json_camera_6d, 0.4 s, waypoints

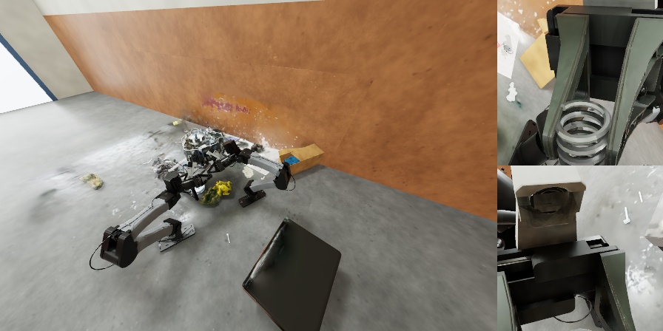R -225 35 834, -85 51 -10, -11 0 99, 23. L -225 65 832, 86 -32 40, 38 -12 -91, 64. Camera 903, 0 -72 -69
{"right": {"position": [-0.225, 0.035, 0.834], "rotation": [-0.506, -0.860, -0.058, -0.114, -0.001, 0.994], "gripper": 0.023}, "left": {"position": [-0.225, 0.065, 0.832], "rotation": [-0.341, -0.940, -0.016, 0.385, -0.124, -0.915], "gripper": 0.064}}

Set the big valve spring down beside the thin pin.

{"right": {"position": [-0.223, 0.032, 0.828], "rotation": [-0.497, -0.866, -0.065, -0.128, -0.001, 0.992], "gripper": 0.000}, "left": {"position": [-0.224, 0.063, 0.827], "rotation": [-0.337, -0.940, -0.048, 0.378, -0.089, -0.922], "gripper": 0.065}}
